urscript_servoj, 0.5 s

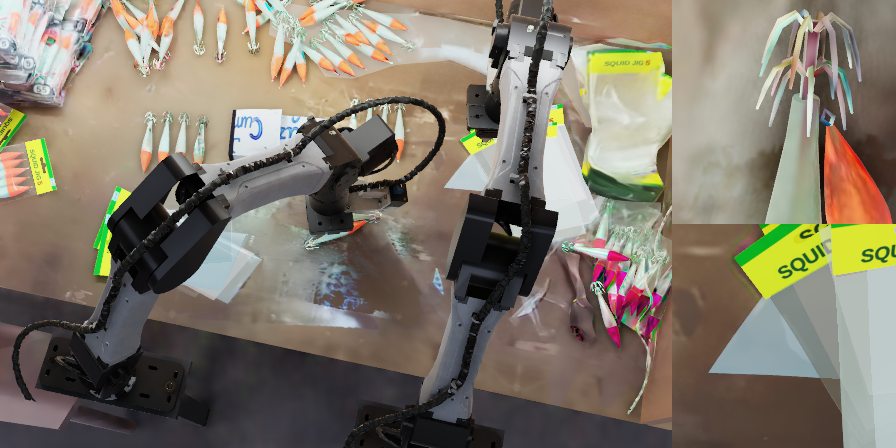R joints -1 129 125 -87 0 -10, 431 -236 133, -1 0 -100, 16 -99 0, 20. L joints -40 122 86 -55 0 32, 299 -22 16, -1 1 -100, -95 -31 0, 14. Camera -75 -114 1168, 30 6 -95, 21 -98 0
servoj([-0.0124, 2.2460, 2.1779, -1.5109, 0.0044, -0.1767]) # right
rq_move(200) # right
servoj([-0.7030, 2.1238, 1.5051, -0.9577, 0.0020, 0.5554]) # left
rq_move(218) # left

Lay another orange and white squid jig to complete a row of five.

rq_move(194) # right
servoj([-0.6915, 2.0660, 1.6187, -1.1371, -0.0044, 0.5476]) # left
rq_move(232) # left
